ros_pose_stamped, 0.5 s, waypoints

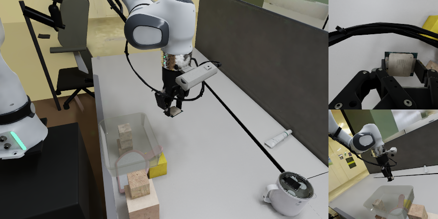R 494 -101 173, 1 1 -100, -91 -42 -1, 53. Camera 283 -641 607, 25 76 -60, 95 -31 1
pose: {position: {x: 0.4943, y: -0.1014, z: 0.1726}, orientation: {x: -0.842, y: 0.539, z: -0.002, w: 0.005}}
gripper: {position: 0.0525}

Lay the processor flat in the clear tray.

pose: {position: {x: 0.3806, y: -0.1622, z: 0.2759}, orientation: {x: -0.762, y: 0.648, z: 0.003, w: 0.000}}
gripper: {position: 0.0127}
